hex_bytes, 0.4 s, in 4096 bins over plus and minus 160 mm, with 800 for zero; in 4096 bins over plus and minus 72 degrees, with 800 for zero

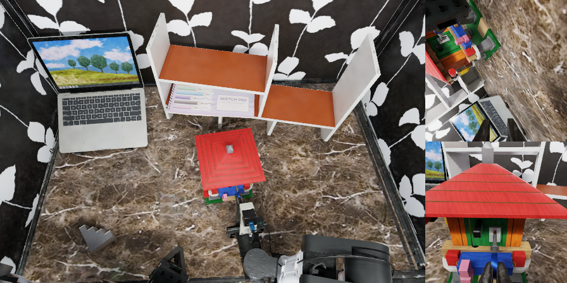R 77 699 208, -16 3 99, 99 -1 16, 5. L -81 670 70, 19 58 79, -47 76 -44, 19. Camera 818, 0 87 49, 100 -1 0

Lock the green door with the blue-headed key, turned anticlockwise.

8057FE80B8008017FBFFF800800800800800800CC2
